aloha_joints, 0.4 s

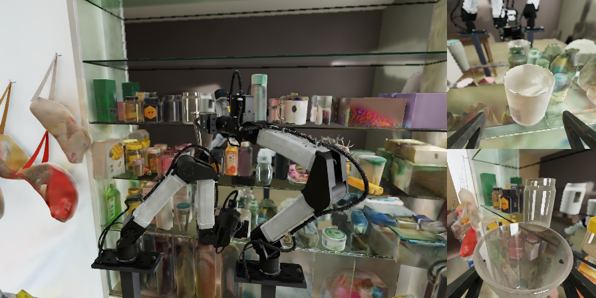R joints 48 49 63 -12 1 -1, 213 -1 552, 69 72 4, 72 -69 1, 88. L joints -68 134 43 71 -58 -16, 285 -101 112, 97 -15 -18, -15 -99 -3, 94. Camera -650 -167 637, 97 12 -21, 12 -99 0
[-1.194, 2.336, 0.753, 1.232, -1.016, -0.276, 1.00, 0.830, 0.858, 1.107, -0.206, 0.022, -0.014, 0.94]

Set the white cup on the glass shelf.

[-1.236, 2.594, 0.997, 1.344, -1.218, -0.246, 1.00, 0.699, 0.943, 1.198, -0.256, -0.239, 0.005, 0.75]
